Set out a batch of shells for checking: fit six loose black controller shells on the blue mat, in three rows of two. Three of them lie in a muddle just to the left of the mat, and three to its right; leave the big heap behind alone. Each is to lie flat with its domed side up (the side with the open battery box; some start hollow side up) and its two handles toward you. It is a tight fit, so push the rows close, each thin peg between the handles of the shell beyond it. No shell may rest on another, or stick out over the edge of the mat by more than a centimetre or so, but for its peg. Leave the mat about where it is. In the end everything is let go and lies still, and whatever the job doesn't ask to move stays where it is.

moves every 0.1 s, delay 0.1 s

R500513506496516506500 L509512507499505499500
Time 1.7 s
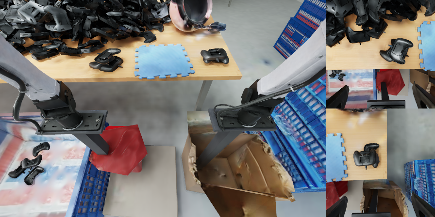C554 R582528386500588548600499501092 L404531384501590545600498501092

R500525511491532512500 L517523514499510498500
R494541519486544518500 L527537522497516497500
R490550525484550520500 L533545525496519496500
R486554527483555518500 L537550527496521495500
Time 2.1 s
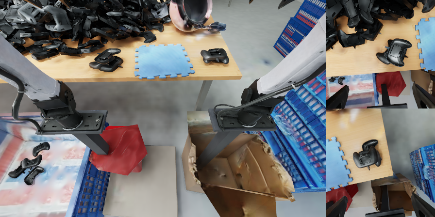C554 R580539391500594535595511471092 L410541390507590542599497489092

R484555527483558516500 L539552526495522495500
R483551530485560512500 L539552525496522495500
R484548533487561509500 L539553525496522495500
R484550533488557504500 L536554522496520496500
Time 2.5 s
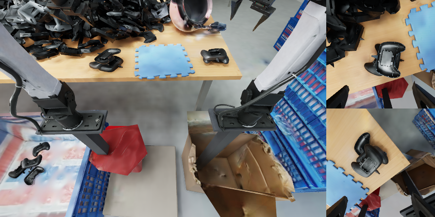C554 R573559400500599513565510424092 L421560400518592536595493469092

R485551534489553500500 L533554520496519496500
R489551524491542496500 L526551513496515497500
R494551515493533494500 L520547508497511497500
R495534506496519497500 L513532503498507498500
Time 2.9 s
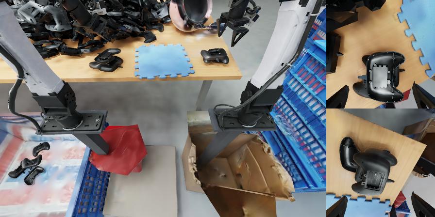C554 R569578409503600498527497404092 L429577407525593529589490456092

R493523499497509501500 L509520499499505498500
R494513499499504501500 L507510499500504498500
R495510500 L507507499500503498500
R496508499 L507506499500503498500
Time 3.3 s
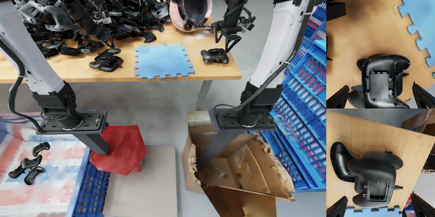C554 R568583409502600495520495402092 L429582407525593527588490454092

R496507499 L507505499500503498500
R497506500 L506505499500503498500
R497505500 L506504500500503498500
R497505500 L506503499500503498500
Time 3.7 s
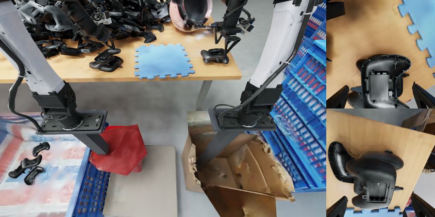C554 R568583409502600495520495402092 L429583407525593528588490454092

R497505500 L506503499500502498500
R497505500 L506503499500502498500
R497505500 L506502500500502498500
R497504499 L506502500500502498500
R498503499 L506502500500502498500
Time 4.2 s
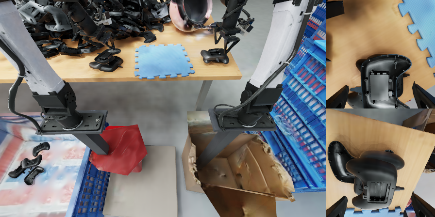C554 R567584409502600495520495402092 L429583407525593527588490454092

R499502500 L506502500500502498500
R499502500 L506502500500502498500
R499502500 L506502500500502498500
R499502500 L505502500500502498500
R499502500 L504502499
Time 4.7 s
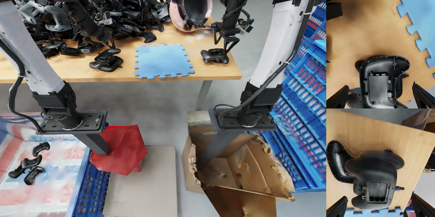C554 R567584409502600495519495402092 L430583407526592527588489453092

R499502500 L502501499
hold
hold
hold
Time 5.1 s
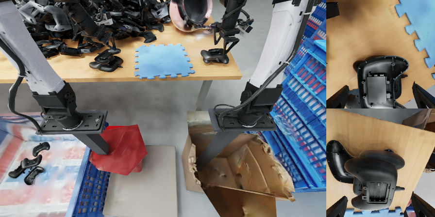C554 R567585409502600495519494402092 L431583407527592527587488453092

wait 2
R508502502501501498500
R515504504501502495500
R519509504501502494500
R522513503501503493500
